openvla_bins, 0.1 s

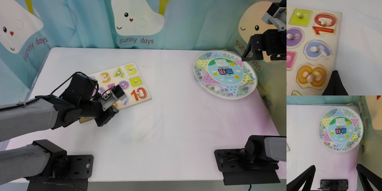R 355 -118 447, -4 17 98, 100 -2 4, 91. L -109 62 581, 53 15 83, 52 72 -46, 0. Camera 546, 2 -52 -86

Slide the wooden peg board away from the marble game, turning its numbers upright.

128 128 128 128 128 128 255 125 122 132 127 129 129 0
